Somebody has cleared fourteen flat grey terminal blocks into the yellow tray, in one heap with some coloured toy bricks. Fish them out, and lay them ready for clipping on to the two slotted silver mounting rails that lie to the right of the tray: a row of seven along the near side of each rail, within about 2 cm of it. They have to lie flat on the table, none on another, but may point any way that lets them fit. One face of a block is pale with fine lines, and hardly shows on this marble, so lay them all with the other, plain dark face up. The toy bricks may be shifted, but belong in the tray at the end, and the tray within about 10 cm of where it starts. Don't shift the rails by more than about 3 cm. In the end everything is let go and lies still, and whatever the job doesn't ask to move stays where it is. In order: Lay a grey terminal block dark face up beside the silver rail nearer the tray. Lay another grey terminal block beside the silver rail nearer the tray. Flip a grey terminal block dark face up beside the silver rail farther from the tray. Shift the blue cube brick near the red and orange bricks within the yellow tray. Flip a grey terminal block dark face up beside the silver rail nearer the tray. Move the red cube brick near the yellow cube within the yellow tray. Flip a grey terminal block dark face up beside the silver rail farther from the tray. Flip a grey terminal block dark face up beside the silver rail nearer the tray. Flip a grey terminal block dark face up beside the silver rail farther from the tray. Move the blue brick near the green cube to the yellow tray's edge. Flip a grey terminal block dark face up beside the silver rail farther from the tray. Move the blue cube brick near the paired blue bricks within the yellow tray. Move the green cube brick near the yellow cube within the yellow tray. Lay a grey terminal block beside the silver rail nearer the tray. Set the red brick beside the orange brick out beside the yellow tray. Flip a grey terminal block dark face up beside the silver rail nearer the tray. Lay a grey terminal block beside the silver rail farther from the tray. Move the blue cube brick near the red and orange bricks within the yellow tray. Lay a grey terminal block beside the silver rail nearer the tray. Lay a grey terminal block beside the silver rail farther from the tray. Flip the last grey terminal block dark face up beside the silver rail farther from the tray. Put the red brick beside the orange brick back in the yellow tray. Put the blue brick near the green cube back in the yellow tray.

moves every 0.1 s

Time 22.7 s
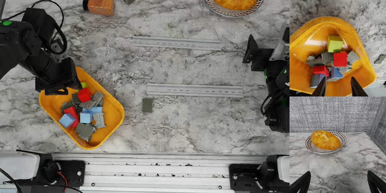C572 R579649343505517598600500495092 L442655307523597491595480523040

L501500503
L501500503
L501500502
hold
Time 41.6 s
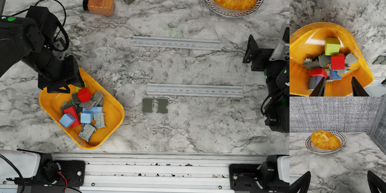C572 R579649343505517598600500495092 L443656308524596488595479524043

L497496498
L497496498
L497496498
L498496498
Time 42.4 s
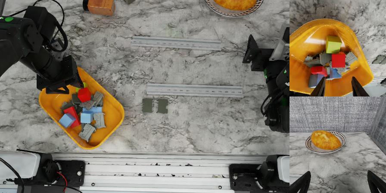C572 R579649343505517598600500495092 L443655308524596488595480525043

hold
hold
hold
L502499494504502502500
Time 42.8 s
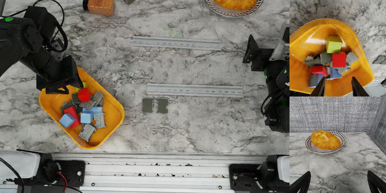C572 R579649343505517598600500495092 L443655308523597488595480525043

L505498487507504504500
L507498479512507507500
L509500476516510509500
L509502477518511511500
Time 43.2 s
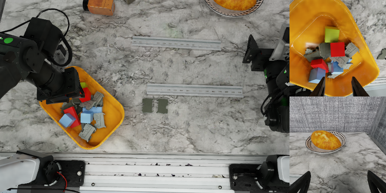C572 R579649343505517598600500495092 L445653300517598499597483515043

L507502480520510512500
L506502483520509513500
L505502485520507512500
L502502493515503509500
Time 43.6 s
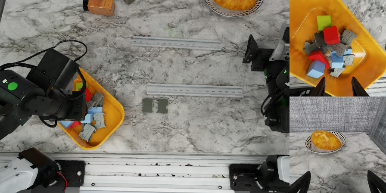C572 R579649343505517598600500495092 L448652290508598516600492498043

L500503495514502508500
L500503497513501508500
L502503494513503508500
L502502496512502506500
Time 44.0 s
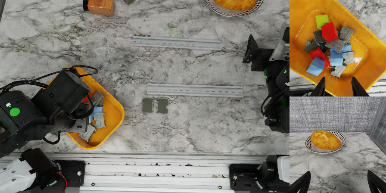C572 R579649343505517598600500495092 L449652287504596527600499491043

L499505500508499505500
L497509503505497504500
L497512504503497503500
L499513504502499502500
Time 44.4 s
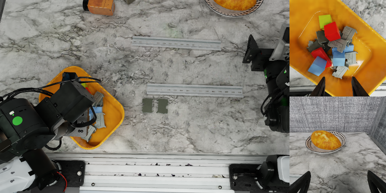C572 R579649343505517598600500495092 L448654286500595531600502493043

L501512504
L503508505
L503506505
L503504505
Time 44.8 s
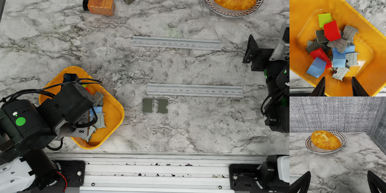C572 R579649343505517598600500495092 L448655286500595531600502493043

L502504504
L502504504
L501504504
L502503503
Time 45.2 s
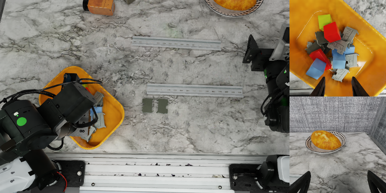C572 R579649343505517598600500495092 L448656287500595532600502494043

L501502502
L501501501
hold
hold
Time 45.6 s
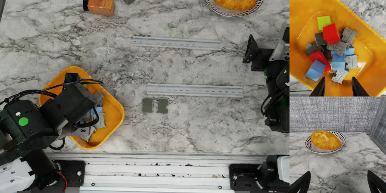C572 R579649343505517598600500495092 L448656288500594533600502493043

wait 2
L501499495498502501500
L502497491496505503500
L503496489491508506500
L502493489488511508500
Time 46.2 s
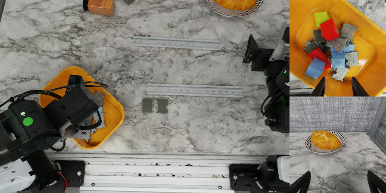C572 R579649343505517598600500495092 L449657286497596529599507488043

L504491489485513508500
L503491487484515508500
L502492485483516508500
L501491484482516508500
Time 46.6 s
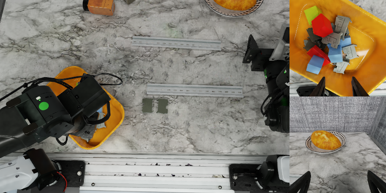C572 R579649343505517598600500495092 L450655284490598517595514474043

L501491484482516509500
L501491483481516509500
L500491483481516509500
L500491482481517509500
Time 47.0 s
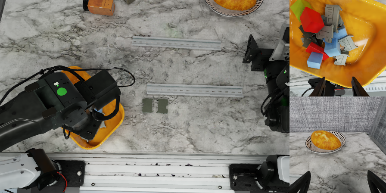C572 R579649343505517598600500495092 L451654281481598504589519458043

L499495485485512506500
L498499488490508503500
L497502490493503501500
L497504492495502501500
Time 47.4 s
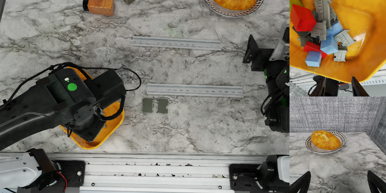C572 R579649343505517598600500495092 L451654280478597499584519449043

L497506492495501501500
L498505493496500500500
L500502494496500500500
L500500494497500500500
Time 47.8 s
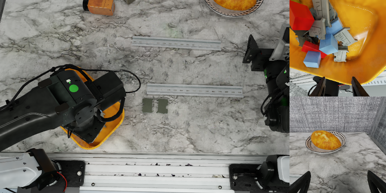C572 R579649343505517598600500495092 L450656279477597498584519449043

L500500494497500500500
L500500494497500500500
L500500495497500500500
L499499495497500500500
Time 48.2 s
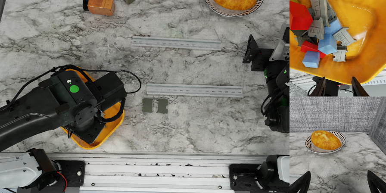C572 R579649343505517598600500495092 L451656279477597498584518448043

L499499496
L498499497
L498499497
L498499498
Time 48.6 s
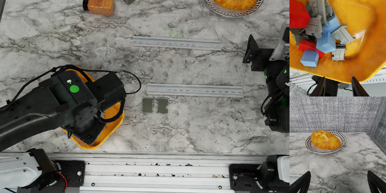C572 R579649343505517598600500495092 L451656278477597496584517448043

hold
hold
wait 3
L499509502
L498516502
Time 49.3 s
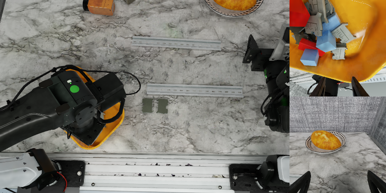C572 R579649343505517598600500495092 L450656277476597495583518448043

L498518502
L501517504
L503515506502500498500
L502515506502499498500
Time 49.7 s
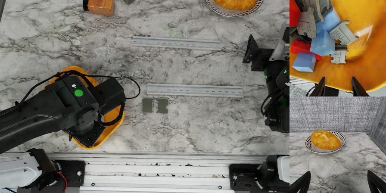C572 R579649343505517598600500495092 L449661277475597494583518446043

L501513506502499498500
L501512506502499498500
L502511506502499498500
L501512506
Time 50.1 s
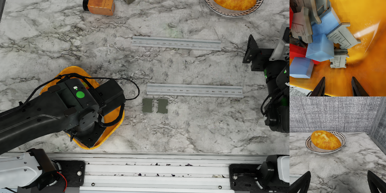C572 R579649343505517598600500495092 L449664277476597494583518446043

L501510506
L501508505
L502505505
L502504505
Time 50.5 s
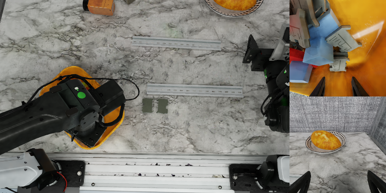C572 R579649343505517598600500495092 L449666277476597495583517447043

L501503504
L501503504
L500502503
L500501502
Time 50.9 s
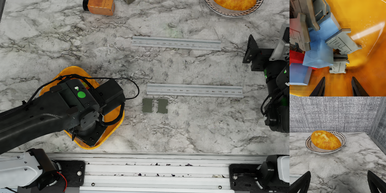C572 R579649343505517598600500495092 L449666278477597495583517447043

hold
hold
hold
L497504501
L495507501
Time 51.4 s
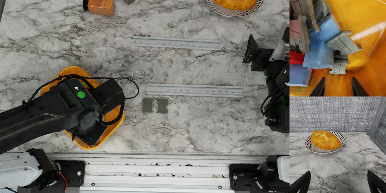C572 R579649343505517598600500495092 L449667278477597495584517448043

L496506501
L498506501
L500506502
L499508501
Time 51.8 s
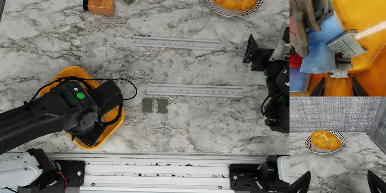C572 R579649343505517598600500495092 L448669278477597495584517448043

L499508501
L499508501
L500506502
L501503502
